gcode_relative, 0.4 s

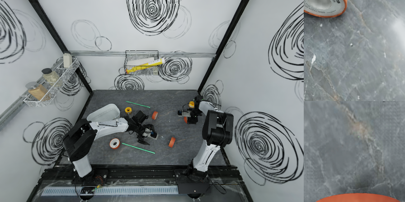R 377 -365 50, 12 10 -99, 98 -18 11, 71. L 214 -61 76, -18 -64 -75, -90 42 -14, 89. Camera -57 -54 802, 64 -1 -77, -1 -100 1

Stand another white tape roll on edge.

T1 G91 G1 X-24.9 Y32.9 Z12.8 A21.6 B-4.9 C-4.8 S29.3
T2 G91 G1 X-11.9 Y92.3 Z24.3 A21.8 B-9.9 C-4.1 S90.0
